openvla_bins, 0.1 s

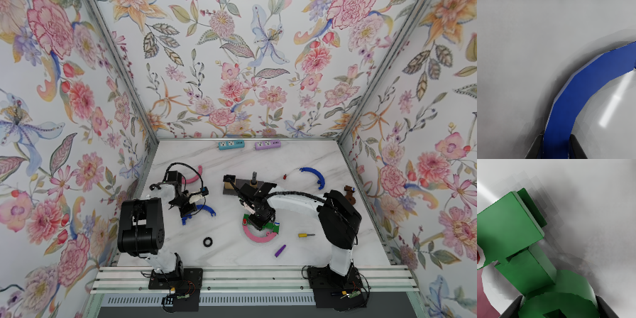R 98 281 870, 3 65 76, 69 -56 45, 54. L -210 231 940, 31 47 83, 45 70 -56, 18. Camera 892, 0 -63 -77

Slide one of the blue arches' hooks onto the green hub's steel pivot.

128 129 128 128 119 117 35 128 128 128 128 128 128 0
